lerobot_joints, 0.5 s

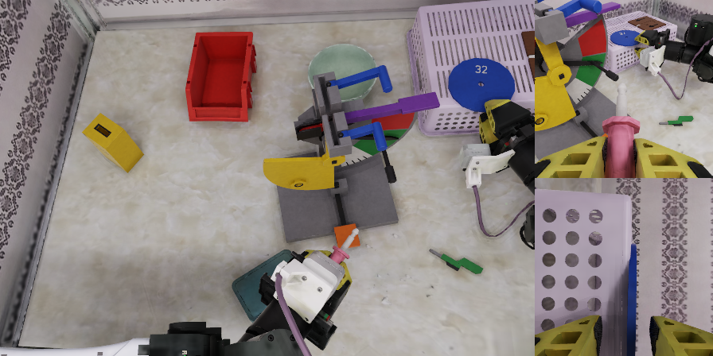R joints -3 124 37 83 -30 -91, 462 -242 83, 88 46 -6, 6 2 100, 31. L joints -85 58 37 -7 -46 -21, 152 21 227, 78 -53 -32, -56 -83 0, 15. Camera -2 15 853, 40 14 -91, 6 -99 -13
{"right_j1.pos": -2.8, "right_j2.pos": 124.2, "right_j3.pos": 37.3, "right_j4.pos": 83.2, "right_j5.pos": -30.3, "right_j6.pos": -90.8, "right_grip.pos": 33, "left_j1.pos": -84.9, "left_j2.pos": 57.6, "left_j3.pos": 37.2, "left_j4.pos": -7.3, "left_j5.pos": -46.1, "left_j6.pos": -20.8, "left_grip.pos": 16}

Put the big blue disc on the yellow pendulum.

{"right_j1.pos": -2.1, "right_j2.pos": 124.2, "right_j3.pos": 37.3, "right_j4.pos": 83.5, "right_j5.pos": -29.9, "right_j6.pos": -90.7, "right_grip.pos": 33, "left_j1.pos": -84.9, "left_j2.pos": 57.6, "left_j3.pos": 37.2, "left_j4.pos": -7.3, "left_j5.pos": -46.1, "left_j6.pos": -20.8, "left_grip.pos": 0}
